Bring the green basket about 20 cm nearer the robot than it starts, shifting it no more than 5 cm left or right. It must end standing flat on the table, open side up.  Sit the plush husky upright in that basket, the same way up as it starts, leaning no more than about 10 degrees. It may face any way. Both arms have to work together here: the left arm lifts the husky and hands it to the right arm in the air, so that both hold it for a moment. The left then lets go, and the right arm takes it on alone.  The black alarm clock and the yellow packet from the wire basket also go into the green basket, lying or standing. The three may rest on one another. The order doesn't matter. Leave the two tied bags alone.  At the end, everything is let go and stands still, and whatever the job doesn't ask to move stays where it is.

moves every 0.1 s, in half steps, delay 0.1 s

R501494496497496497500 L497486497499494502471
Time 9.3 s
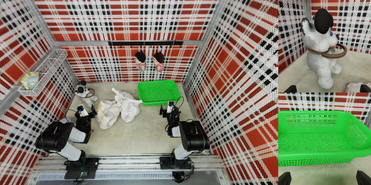C549 R553693379498521598600497502092 L393685371469503595595495531092

R505490491494492495500 L494472495499490502471
R507480482488484490500 L486442492497478503485
R510474478483478486500 L482424491493470505500
R506482477478476485500 L479434488488466506500
R502492476474472484500 L469450488480462509500
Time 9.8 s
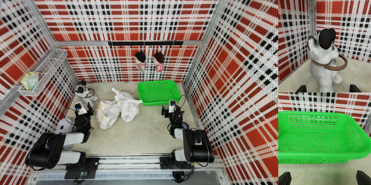C549 R555686377494523597599492508092 L393669370460496592591491539064

R501506470467468484500 L460466489471458510500
R502510468467470484500 L462466490471460510500
R502506466468468485500 L456450491477458510500
R500506462468466485500 L453444491478458511500
R503506461468466485500 L452446492480460509500
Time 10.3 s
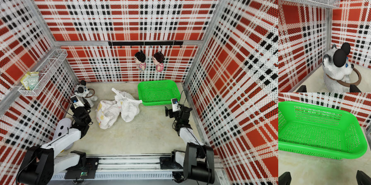C549 R559683373484538591596485524092 L387657370440502580580498560064

R503504458470466486500 L450442496480460509500
R502504456470464486500 L446442497480460509500
R502506456472466487500 L444444499480460509500
R503506454472464487500 L440446501480458509500
R502510453472464487500 L440444501480458509500
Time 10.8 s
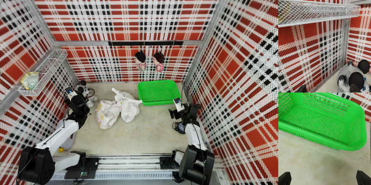C549 R564681368475553581589480540092 L379642372424503565565504576064

R505516453470466489500 L443444501481460508500
R504518450472464490500 L443440498481460508500
R507518449472464490500 L443438498481460508500
R507516449473466492500 L444440499481462508500
R506514448473464492500 L444440499481460508500
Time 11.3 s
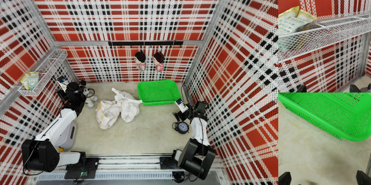C549 R570683362470567568579478557092 L368628374411503546546509588064

R507512447473464492500 L446438497481460508500
R507512449475466493500 L447440499481462508500
R510512446473466492500 L448438497481462508500
R512514443472466490500 L447436496479460507500
R513514446472470490500 L453444498481464505500
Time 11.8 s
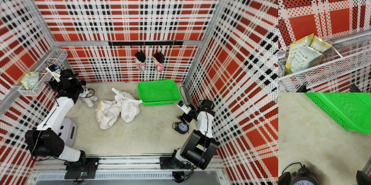C549 R575684357466578553566479573092 L359614377403501525525514596064

R518516440468468489500 L460454496482468503500
R523516433464464487500 L467466494482472503500
R529516428461462484500 L479482494483480502500
R525516428460462486500 L487494494486488502500
R513514433466468491500 L492500494490492500500
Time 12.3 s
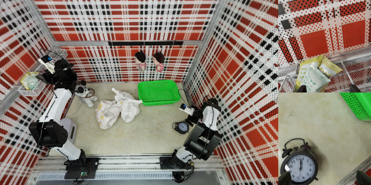C549 R583687351469589534548483586092 L353607377401500511511520597064

R509510438468472495500 L494498495493494499500
R507508444471478497500 L495498496494496501500
R507504449474480497500 L494500498494496501500
R502504453476484498500 L494502498494496501500
R501502454477486500500 L494504498494496501500
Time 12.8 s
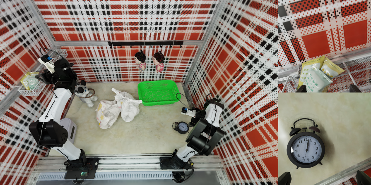C549 R587689346473594521535490593092 L353606377401500510510520597064

R496500461479490504500 L494506498496496499500
R497500462481490505500 L494506501496496499500
R497500462481490505500 L494508501493498499500
R497500462481490505500 L494506501496498499500
R492498465482492506500 L494506501
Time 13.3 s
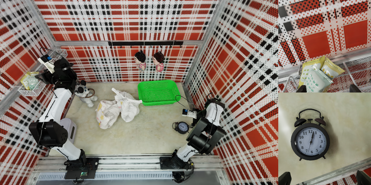C549 R589690343476596514530493595092 L353606376401500510510521597064

R488498470484496507500 L496506499
R485496470485498509500 L496506499
R486496473487498510500 L496504499
R484496475488498508500 L496504499
R484496475488498508500 L494504501
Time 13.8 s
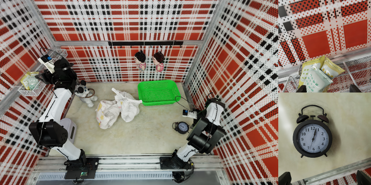C549 R590690343477597512528494596092 L353606377401500510510521597064

R484496475488500508500 L494504501
R484496475490500510500 L494504501
R483496476490500510500 L496504499
R483496476488500511500 L496504499
R483496476488500511500 L496504499
R483496476490498510500 L496502499
R483496476490500510500 L496502499
R483496476488500511500 L496502499
R483496476488500511500 L496502499
R483496476490500510500 L496502499
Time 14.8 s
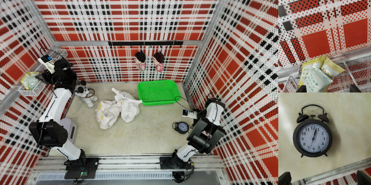C549 R590690343477597512528494596092 L353607376401500510510522597064

R483496476490500510500 L497502500
R483496476488500511500
R483496476488500511500
R483496476490500510500
R483496476490500510500
R483496476488500511500
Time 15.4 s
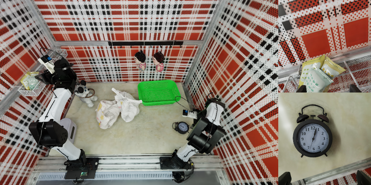C549 R590690343477597512528494596092 L353607376400500510509522597064

R483496476488500511500
R483496476490500510500
R483496476490500510500
R482506475488500511500 L490498500500496500500
R479518475488500511500 L482498501500492500500
R472536475488502511500 L466496501499488502500
R469550475490504510500 L462496500497486500500
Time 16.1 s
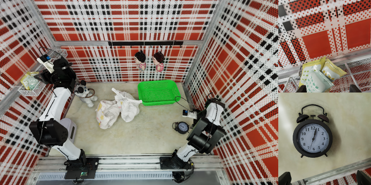C549 R590692342476596512528495596092 L350606377400500506506522597064

R472540477491502508500 L470496499497488500500
R477530484492504507500 L480494499497492500500
R479522488495504506500 L488496498497494500500
R476524486495502506500 L488496498497494500500
R474522484494502508500 L489498501
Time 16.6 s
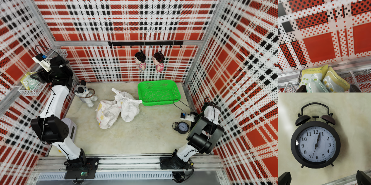C549 R588700341476596511530497595092 L345606377400500499499521598064

R476516486494502508500 L490498500
R476512486494502508500 L494498501
R474514484494502508500
R473514483491502508500
R473512483492502509500
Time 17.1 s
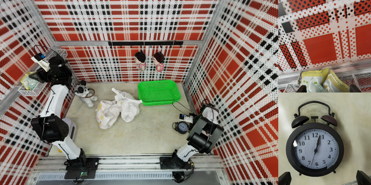C549 R587703341476596512531496595092 L344606377400500498498521598064

R475506483492502509500
R477504481492502509500
R478500482492500509500
R477500481492500509500
R478500480491500508500
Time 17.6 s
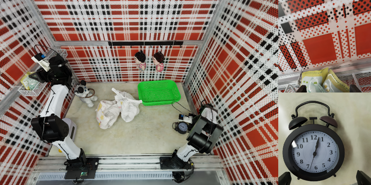C549 R587704341477597512531495595092 L344606377400500498498523597064

R476500478491500508500
R476498478490500510500
R476498478490500510500
R476498478490500510500
R476498478490500510500
R476498478490500510500
R476498478490500510500
R478498480490500510500
R481498482492500509500
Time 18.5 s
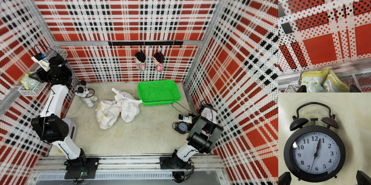C549 R586704341476596511531497595092 L344605377400500498498522597064

R486498486495500506500
R489500491
R491500492
R491500492
R491500492
R491500492
R492498494
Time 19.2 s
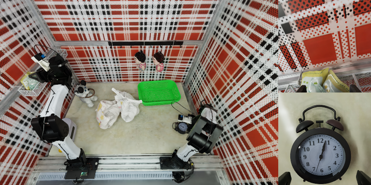C549 R585705339474596509531500595092 L344605377400500498498522597064

R495498496
R496498499
hold
hold
R493510502 L488500498498494499500
R488522506502498501500 L477500494500490500500
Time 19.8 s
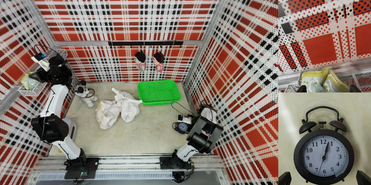C549 R584705339473596508531501595092 L344605377400500498498523597064

R487534507 L465502492500486500500
R490538515 L461504492498486499500
R492544514 L465500492498486499500
R495546516 L467502494497486500500
R499546517 L478508495496490499500
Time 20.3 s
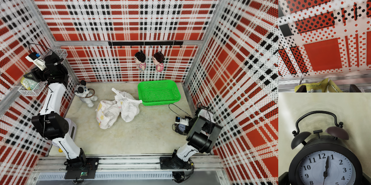C549 R580711338472596506530502595092 L336604376401500489490520597064

R501542518 L488510498494494498500
R505530517 L493512499491496498500
R505518517 L494514501491498498500
R506510515 L494514501491498498500
R506508512 L497516503491498498500
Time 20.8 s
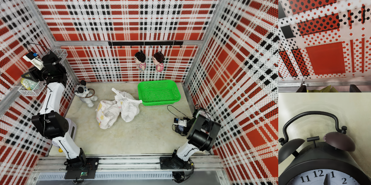C549 R580715339473596507530502595092 L335604375401499488488519597064

R505508509503500500466 L499516504491498498460
R504508508503500500466 L499514504491498498460
R504508508502500501472 L499514504494500498460
R504508508502500501472 L500512503494500498475
R504508508503500500472 L499510502496500499487
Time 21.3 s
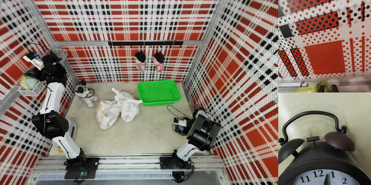C549 R580715339473596507530501595087 L335605375401500487487521597000

R504508508 L500508500
R504508508 L500506500
R504508508 L500508500
R504496508502504501490 L502494501498502499500
R504482508502508501490 L502478501498504499500
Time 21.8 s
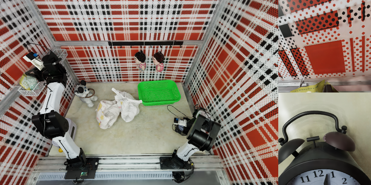C549 R580715339473596507530501595087 L335604375401500487487521597000

R502448510503518503490 L502450501503508500500
R501412511505528504490 L504432501507512501500
R494376521508538506490 L505430507506526499500
R483358527509542508490 L504440511500538500500
R474378523505540509490 L517464514494536498500
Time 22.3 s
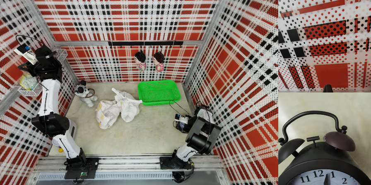C549 R580702342475596515545498589087 L335589373400499494494512599000

R468408515501532511490 L527486514490530497500
R470432509498526512490 L537484504494524498500
R477442510500522510490 L538480494498520499500
R484446513503518505490 L540474488503516500500
R490452512506514502490 L531474484504512501500
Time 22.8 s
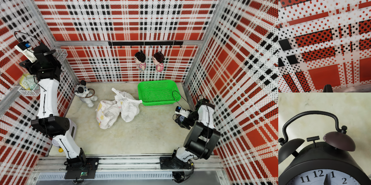C549 R576692345473595517558502582087 L339589376400501506506519598000

R491456511507510501490 L527480486504510501500
R493458512507508501490 L527488488503508500500
R494458513508508499490 L530490491503506500500
R496458515510508500490 L532488489503506500500
R496458515510506500490 L530488485
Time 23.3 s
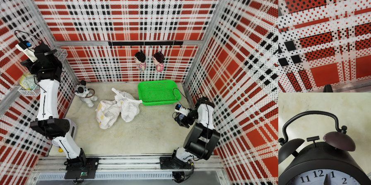C549 R575689345473595517562504578087 L342587376400500509509518598000

R496460515510506500490 L522488482
R497464513510504500490 L518488478
R498468512510502500490 L513488480
R500470510510500498490 L512490482
R500470513510500498490 L511490483
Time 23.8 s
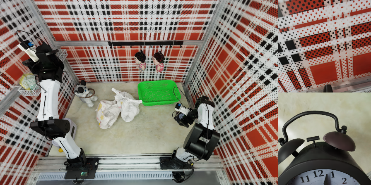C549 R574688345472595517563505577087 L344587376401500510510518598000

R500470513510500498490 L511490483
R503470512511500499490 L511488483
R501470511510500498490 L513490484
R501472511510500498490 L511488483
R503472512510500498490 L511488483
R503472512510500498490 L513490484
R503472512510500498490 L511488483
R503472512510500498490 L513488484
R502472510510500498490 L513490484
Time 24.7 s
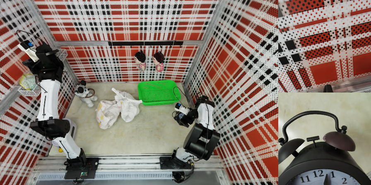C549 R574687346472594517563504577087 L344587376400500510510518598000

R501476508510500498490 L511488483
R499484504508500499490 L511488483
R497490503 L513490484
R499492502 L513490484
R500494503 L513488484
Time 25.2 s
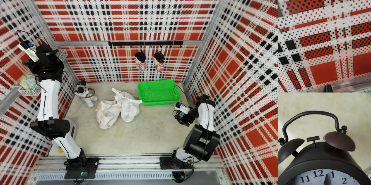C549 R574685347473594520563501577087 L344587376400500510510518598000

R500494503 L511488483
R500494503 L511488483
R500494503 L513490484
R500494503 L513488484
R500494503 L511488483
R500496503 L511488483
L513488484
L511488483
L511488483
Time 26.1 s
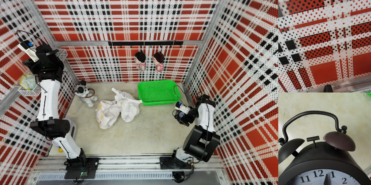C549 R574684347473594522563501577087 L344587376400500510510518598000

L511488483
L512490479504506498540
L512492476505512497540
L511494468508526491540
L509500466510538488525
L509506466511550483517
L506512467511554480505
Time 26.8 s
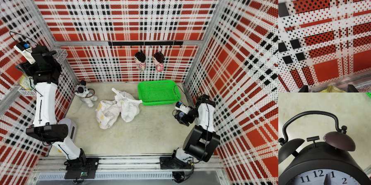C549 R574684347473594522563500577087 L345586370403504523523514596063

L504516473511556480500
L509522482509560479500
L512530489508562478500
L513530493506564477500
L515532491506564477500
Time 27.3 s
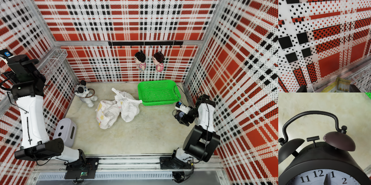C549 R574684347473594522563500577087 L343588360415513550551504586063

L519534492506566474500
L522540492506568474500
L525538494504566475500
L529532505503554480500
L532526511503550484500
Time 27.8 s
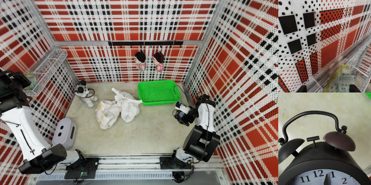C549 R574684347473594522563500577087 L340594352434522572573493568063

L530522511501544486500
L522522502500538487500
L518516499499532492500
L519516502499530494500
L518512507500524497500
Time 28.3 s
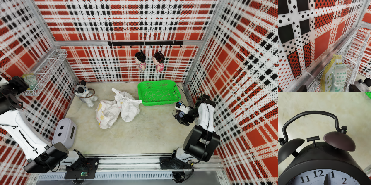C549 R574684347473594522563500577087 L342598351450527583583486554063

L512512504500522497500
L509516502498520496500
L503516500498518496500
L503514505498516496500
L505512509498514499500
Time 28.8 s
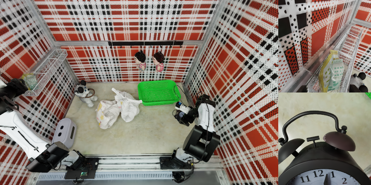C549 R574684347473594522563500577087 L342599350458529586586483548063

L507506508500510500500
L506500505500508503500
L503500505500506503500
L502500504500506503500
L502500504
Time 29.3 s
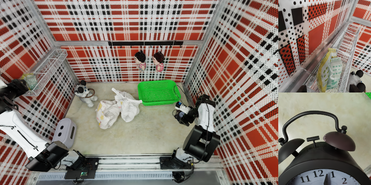C549 R574684347473594522563500577087 L342600351460529587587482546063

L502500504
L502500504
L502500504
L502500504
hold
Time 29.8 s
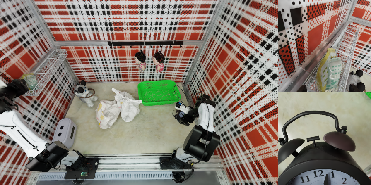C549 R574684347473594522563500577087 L343600351461529587588483545063

hold
hold
hold
hold
hold
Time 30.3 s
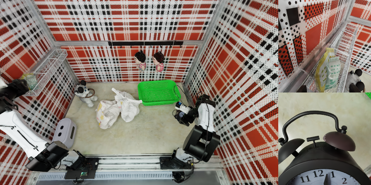C549 R574684347473594522563500577087 L343600351462529588588483544063

hold
hold
hold
hold
L494506511500498500500
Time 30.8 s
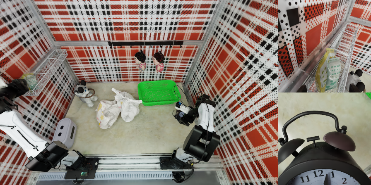C549 R574684347473594522563500577087 L343600351462529588588483544063

L488510521
L478516544500494500500
L471520559500490500500
L471518559500490500500
L471512546503490500500
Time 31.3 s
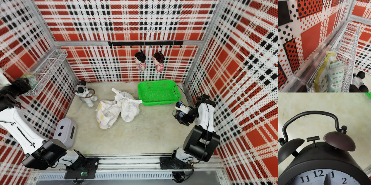C549 R574684347473594522563500577087 L340605360463530588589484543063

L472502534503490500500
L478500534504492501500
L481500536504494501500
L481496536504494501500
L484494533504494501500
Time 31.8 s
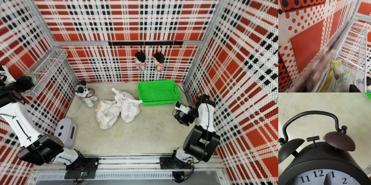C549 R574684347473594522563500577087 L335608367461531587588484545063

L486492530504494501500
L489496520503494500500
L491498511503494497500
L493500505501494496500
L495500503501494496500
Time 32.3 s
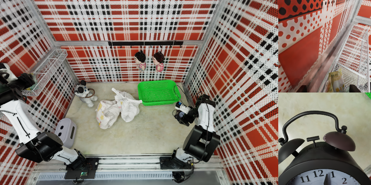C549 R574684347473594522563500577087 L334607370460528587588485545063

L495500503498494496460
L495500503498494496460
L496498502500496497460
L497510497497494495475
L497510497497494495482
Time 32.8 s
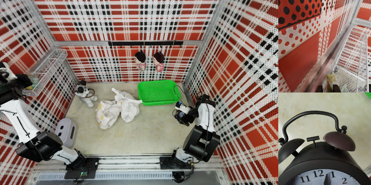C549 R574684347473594522563500577087 L333606371460526588588486545015

L501510498498496493486
L498510499498494493487
L498510499498496493488
L500510500498496493488
L501496498497496495490
L501482498495496496490
L503454500496496499490
L504430495495498503490
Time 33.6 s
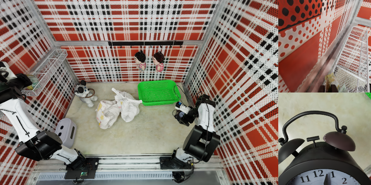C549 R574684347473594522563500577087 L333605372461529587588485545012

L506410492502496510490
L507408488508496512490
L524444486507496508490
L534474489506496502490
L537492489504496501490
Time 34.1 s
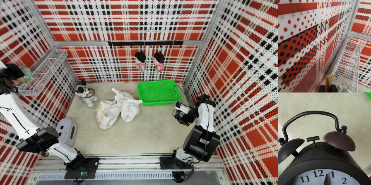C549 R574684347473594522563500577087 L334590372459522588589488544012

L542480485507496503490
L539456480515496507490
L535450479517496508490
L531458481515496507490
L528466484512496504490
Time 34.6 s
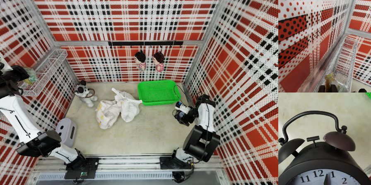C549 R574684347473594522563500577087 L339591371459522589589489544012

L528470487512496504490
L527470486510496503490
L522470485510496503490
L517468485510494503490
L514472486509496502490
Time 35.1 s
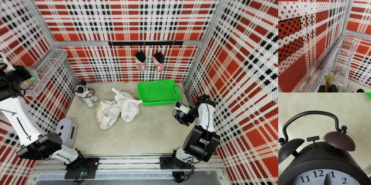C549 R574684347473594522563500577087 L342590371459519589589489544012

L513474487509496502490
L513476487507496501490
L513476487507496501490
L513474487507496501490
L513474487507496501490
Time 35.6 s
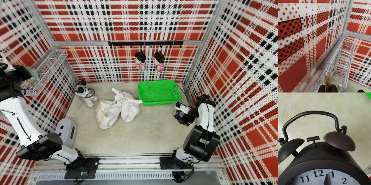C549 R574684347473594522563500577087 L342590371458519589589489544011

L513474487507496501490
L513474487507498501490
L516474487507498501490
L516474487507498501490
L513474487507498501490
L513474487507498501490
L516474487507498501490
L516474487507498501490
L513474487507498501490
L514474486507498501490
L516474487509498502490
L513474487507498501490
L513474487507498501490
L516474487507498501490
L514474486507498501490
L514474486507498501490
L514474486507498501490
R485494509499502502490 L531474487507500503490
R471490517 L548476485509502505490
R449480531500506500490 L575480483511508509490
